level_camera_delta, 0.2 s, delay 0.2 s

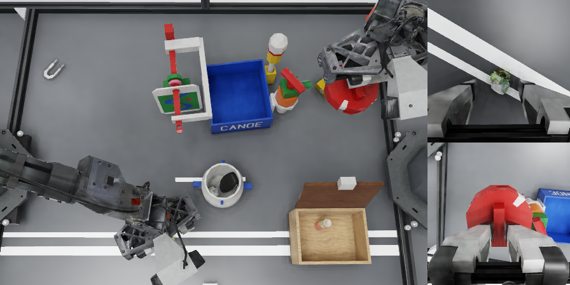R 228 587 277, 1 100 -1, -98 0 -21, 12. L -99 796 42, 10 98 -16, -86 1 -50, 50. Camera 821, -1 96 29, 100 1 0

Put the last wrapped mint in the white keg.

R500500500500500500488 L497502497500501501457
